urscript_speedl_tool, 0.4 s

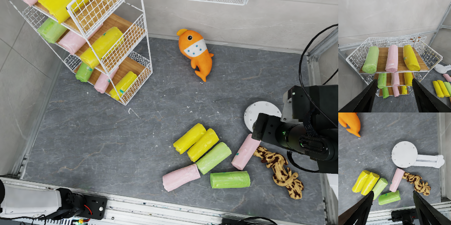R 281 500 113, 10 94 32, 95 1 -31, 79. L -351 233 294, 58 26 78, 80 -1 -59, 67. Camera 723, 0 95 32, 100 0 0

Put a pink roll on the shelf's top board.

halt
